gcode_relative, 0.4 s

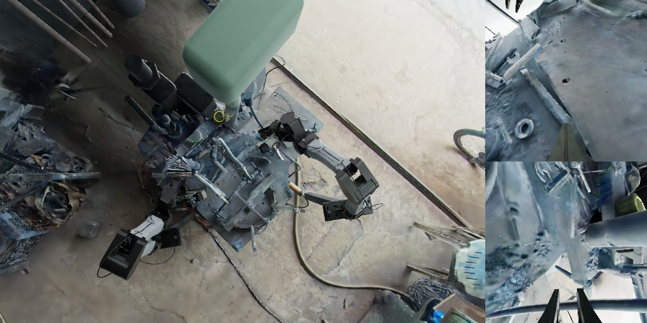R 381 -102 861, 27 73 -63, 76 24 60, 19. L 186 180 835, 23 -83 -50, -97 -17 -17, 0. Camera 212 0 2073, 5 0 -100, -16 -99 -1

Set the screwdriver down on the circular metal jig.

T1 G91 G1 X7.5 Y88.9 Z-3.2 A-0.2 B-17.5 C17.2 S18.4
T2 G91 G1 X0.0 Y0.0 Z0.0 A0.0 B0.0 C0.0 S0.2
